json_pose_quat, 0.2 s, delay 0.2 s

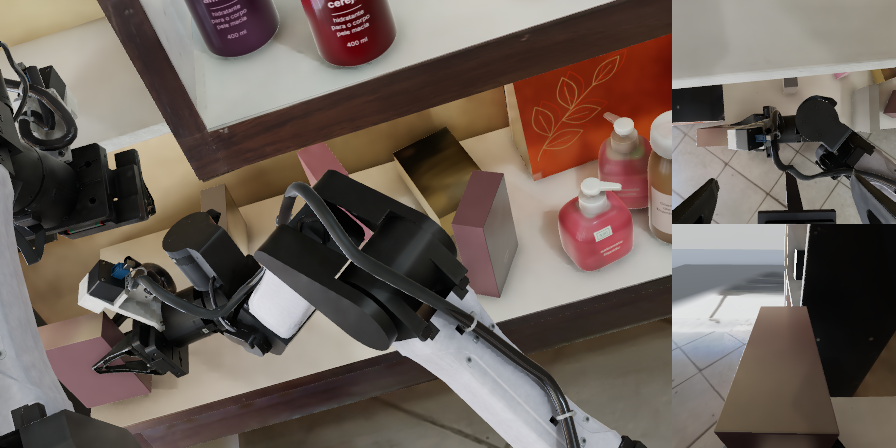R 292 327 92, -7 98 -18, 100 7 1, 29. L 274 224 310, 48 -1 -88, 2 -100 2, 92. Camera -298 -117 850, 67 16 -73, -6 -96 -27
{"right": {"position": [0.292, 0.327, 0.092], "rotation": [0.464, -0.522, -0.565, -0.439], "gripper": 0.029}, "left": {"position": [0.274, 0.224, 0.310], "rotation": [0.007, 0.969, 0.010, 0.247], "gripper": 0.092}}

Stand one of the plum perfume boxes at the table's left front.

{"right": {"position": [0.291, 0.328, 0.083], "rotation": [0.470, -0.524, -0.564, -0.432], "gripper": 0.000}}
